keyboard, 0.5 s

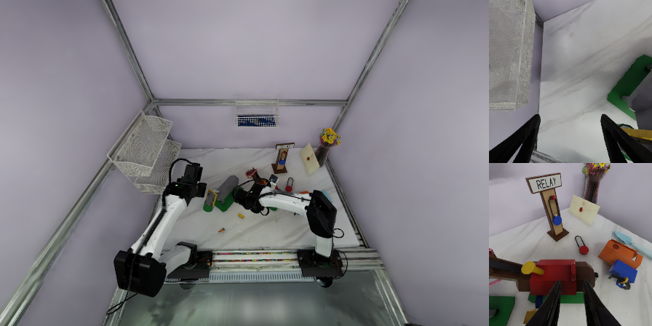R 151 723 418, 51 48 71, 81 -1 -58, 28. L -256 690 411, -29 78 55, 94 35 1, 85. Camera 892, 1 77 63, 100 -1 0

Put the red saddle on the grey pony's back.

R> d15 f13 w14 e1
